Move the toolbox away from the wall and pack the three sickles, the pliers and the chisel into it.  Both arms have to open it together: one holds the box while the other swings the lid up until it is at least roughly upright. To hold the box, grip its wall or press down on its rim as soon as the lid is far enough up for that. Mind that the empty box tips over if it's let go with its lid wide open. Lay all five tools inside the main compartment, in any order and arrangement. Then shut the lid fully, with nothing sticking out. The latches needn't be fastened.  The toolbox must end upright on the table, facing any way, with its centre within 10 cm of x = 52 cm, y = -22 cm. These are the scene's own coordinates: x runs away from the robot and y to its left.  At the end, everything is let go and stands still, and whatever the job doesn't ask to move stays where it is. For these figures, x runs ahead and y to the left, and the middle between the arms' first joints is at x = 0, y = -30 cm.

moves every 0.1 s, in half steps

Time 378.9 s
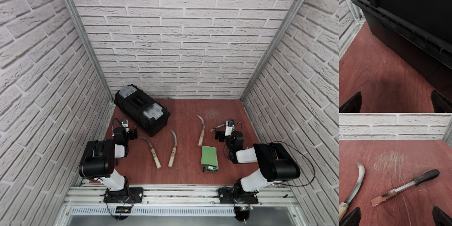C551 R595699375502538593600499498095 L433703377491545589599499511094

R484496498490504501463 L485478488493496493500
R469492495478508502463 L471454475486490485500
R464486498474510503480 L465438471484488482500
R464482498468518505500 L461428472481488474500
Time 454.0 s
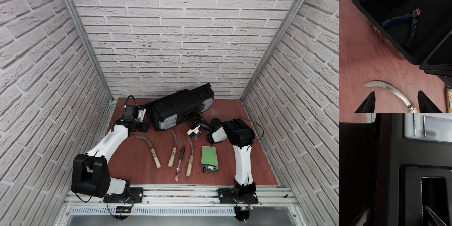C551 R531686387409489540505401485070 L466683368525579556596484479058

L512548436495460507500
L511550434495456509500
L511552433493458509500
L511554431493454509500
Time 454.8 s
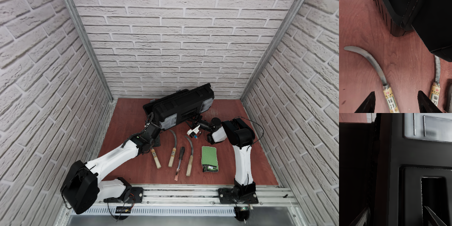C551 R531686387409489540505401485070 L480690348507580559598484510058

L494564422488452517500
L480560440488460519500
L473556449490464519500
L471548457492468519500
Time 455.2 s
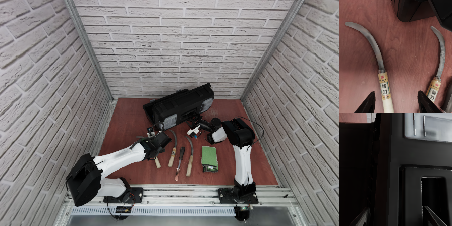C551 R531686387409489540505401485070 L483695340497583556596486526058

L477548456492474519500
L478544462492478521500
L477536468494482519500
L477530474496486519500
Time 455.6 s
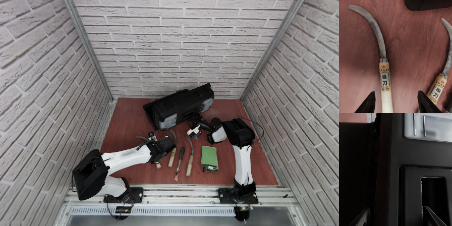C551 R531686387409489540505401485070 L485700336492584553593487534058

L477526476496488519500
L478526478496488519500
L478526478496490521500
L476526478496492521500
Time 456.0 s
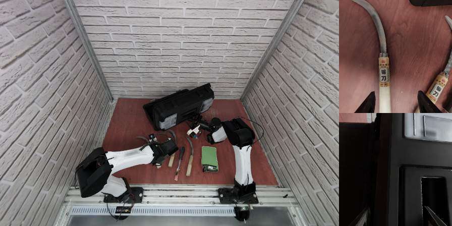C551 R531686387409489540505401485070 L486701334489584552591487539058

L474522483496494521500
L470518485496496521500
L469516489496498521500
L469516489496498521500
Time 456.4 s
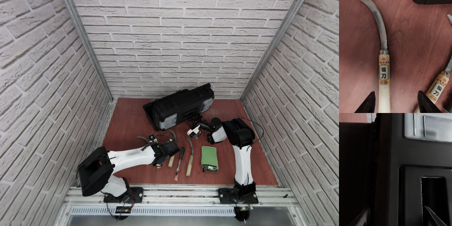C551 R531686387409489540505401485070 L487702333489585552591487541058

L469516489496500521500
L469516489496500521500
L471516489496500521500
L471516489496500521500
L471516489496500521500
L471516491496500521500
